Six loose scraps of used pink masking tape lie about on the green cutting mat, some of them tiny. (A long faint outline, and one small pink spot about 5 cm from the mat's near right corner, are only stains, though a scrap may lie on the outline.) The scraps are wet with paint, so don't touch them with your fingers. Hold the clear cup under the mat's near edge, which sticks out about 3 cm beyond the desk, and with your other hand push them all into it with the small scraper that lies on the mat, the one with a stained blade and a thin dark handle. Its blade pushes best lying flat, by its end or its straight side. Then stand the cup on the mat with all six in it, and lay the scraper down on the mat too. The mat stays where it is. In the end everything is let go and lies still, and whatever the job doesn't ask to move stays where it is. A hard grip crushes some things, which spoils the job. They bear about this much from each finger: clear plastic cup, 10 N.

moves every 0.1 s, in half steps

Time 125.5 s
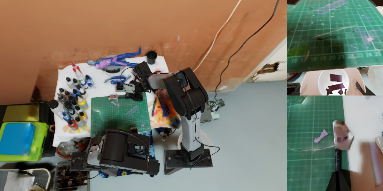C562 R482709358436577498491494599006 L491724310493557582600505505067

R500506502503494484500 L505498503511500498500
R501504496505492487500 L509496504511500496500
R502504492504490491500 L513494505513500495500
R503504484503486495500 L516492503509500494500
R504504480503480495500 L516492503508500493500
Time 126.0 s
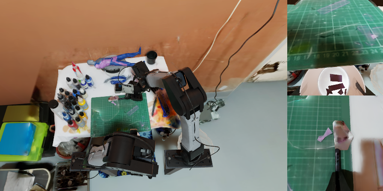C562 R482709356440580495485495599006 L490724311493553584600506505067

R507504475505474497500 L516490503506500493500
R508504473505470497500 L514492503505500495500
R508504471505468497500 L512494502
R510504471505466497500 L508496502
R510504469504464499500
